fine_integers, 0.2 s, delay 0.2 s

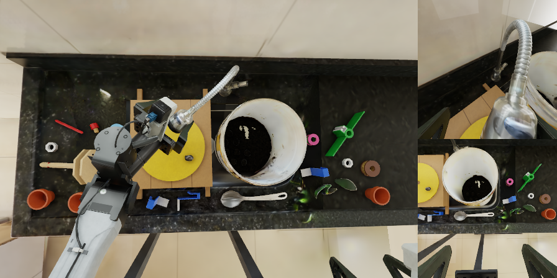R 281 -281 371, 47 -1 -88, 0 -100 2, 92. L 564 40 201, 72 -56 -41, -61 -79 1, 92. Camera 459 -10 692, 8 -7 -99, -1 -100 6
28058,-28136,37083,30312,22,7647,9220,56450,4014,20146,22468,-7535,14566,9220

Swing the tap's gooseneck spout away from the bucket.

28063,-28136,37092,30309,24,7654,9220,59423,6051,20509,21615,-8558,14263,9220
